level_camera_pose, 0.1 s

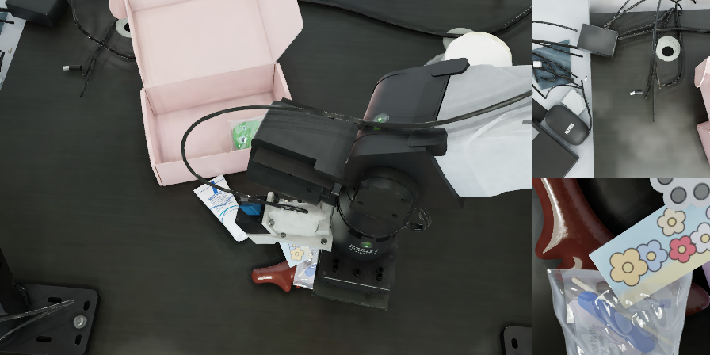R 83 523 173, -1 100 0, 20 0 98, 71. L -298 258 400, 5 89 46, 100 -1 -9, 92. Camera 556, 0 89 46, 100 0 0
R521631293499600500520500598071 L426565350505589546600499491092

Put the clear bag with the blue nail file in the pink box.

R521635293501600499520500598072
